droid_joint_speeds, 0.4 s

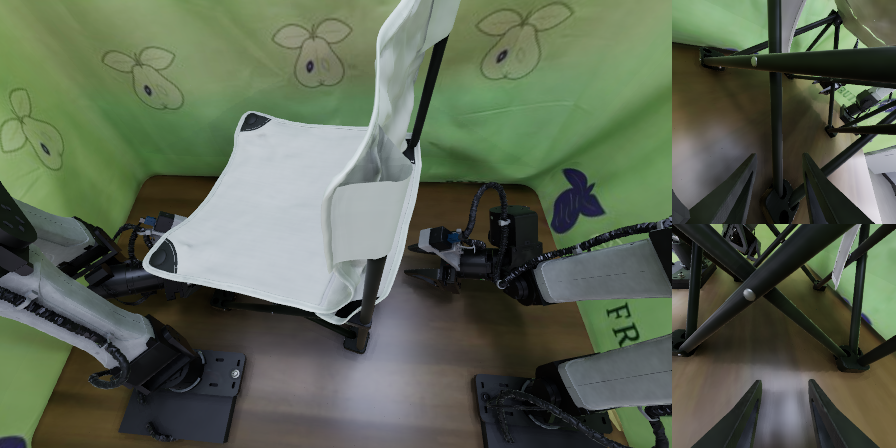R joints 15 93 18 28 -55 -46, 228 -100 51, 18 89 -42, 98 -16 7, 47. L joints 47 107 36 -68 61 106, 186 284 72, 39 -87 -32, -66 -50 56, 47. Camera -27 8 620, 50 8 -86, 8 -100 -4

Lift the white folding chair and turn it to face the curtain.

[-0.05, 0.48, 0.69, -0.66, -0.39, -1.59, 0.49, 0.30, -0.08, -0.33, 0.25, 0.08, 0.09, 0.49]
